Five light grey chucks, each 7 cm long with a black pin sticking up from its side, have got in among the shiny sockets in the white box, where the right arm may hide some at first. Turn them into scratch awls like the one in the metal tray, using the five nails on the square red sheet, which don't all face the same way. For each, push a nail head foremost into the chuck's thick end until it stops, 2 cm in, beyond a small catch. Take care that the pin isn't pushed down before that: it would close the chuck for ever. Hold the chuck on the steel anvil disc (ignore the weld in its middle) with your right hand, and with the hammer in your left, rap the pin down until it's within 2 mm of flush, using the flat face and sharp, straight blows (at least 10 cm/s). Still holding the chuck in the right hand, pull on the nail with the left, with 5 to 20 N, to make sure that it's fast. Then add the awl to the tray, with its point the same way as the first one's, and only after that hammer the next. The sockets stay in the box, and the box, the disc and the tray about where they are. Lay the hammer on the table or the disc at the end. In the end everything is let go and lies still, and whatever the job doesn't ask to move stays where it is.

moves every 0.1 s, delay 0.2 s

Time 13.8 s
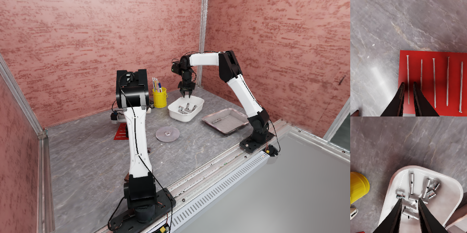C533 R520619490506597523597500476034 L437635412449586503494493600020

R498510504501500502500 L500505498498499500500
R496521508503500503500 L500510496497499500500
R502532503501501501500 L501508497
R508538498499501499500 L501505498
R507525499 L502504499500499498481
R503512502 L503502500500500498481
R500502505 L503501501501500498493
R501501503 L503501502
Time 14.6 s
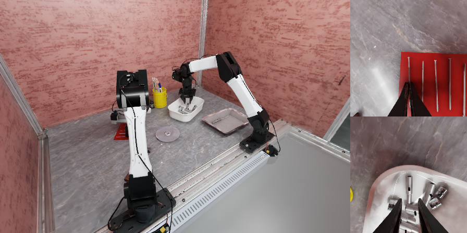C533 R521630489507597522597498476034 L436635411447585502494495600001

R503501502 L504500501
R503501501 L504499500
R502505502 L504494498500500497500
R499508503501500502500 L504488496499499497500
R498513502 L505477498499501496500
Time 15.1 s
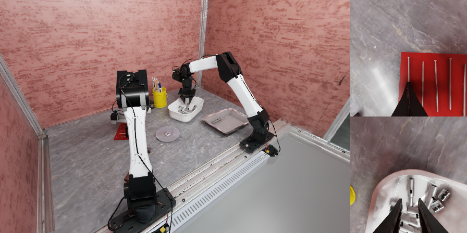C533 R521630490506597523597500475034 L436635411447585502494495600001

R499518501 L506466500500502495500
R499516500500500500500 L506463507501511491500
R500515499 L507463512501519488500
R500511499 L507470511498532484500
R501510498 L508478511494541481500
